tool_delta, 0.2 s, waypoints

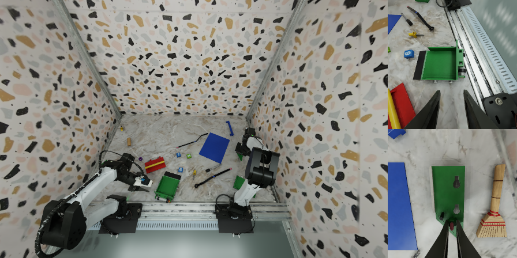R 359 824 483, 9 97 24, 90 2 -43, 13. L -221 787 236, 69 71 -14, -25 5 -97, 42. Camera 872, 3 76 64, 100 -4 0

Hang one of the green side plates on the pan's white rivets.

R488453496513497491487 L491503500494488506501
